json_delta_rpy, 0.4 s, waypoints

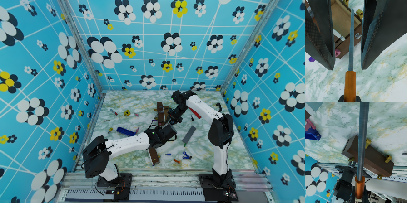R 293 -18 164, -32 56 -76, -55 -77 -33, 24. L 255 16 143, 66 -17 -73, -56 -76 -33, 12. Camera -118 69 883, 64 1 -77, 1 -100 -1

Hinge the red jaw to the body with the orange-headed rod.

{"right": {"position": {"x": -1.9, "y": 0.2, "z": -0.6}, "rotation": {"roll": -0.4, "pitch": -0.1, "yaw": -0.3}, "grip": 0.28}, "left": {"position": {"x": 7.5, "y": 9.1, "z": 38.0}, "rotation": {"roll": -1.5, "pitch": -0.6, "yaw": 2.1}, "grip": 0.00}}
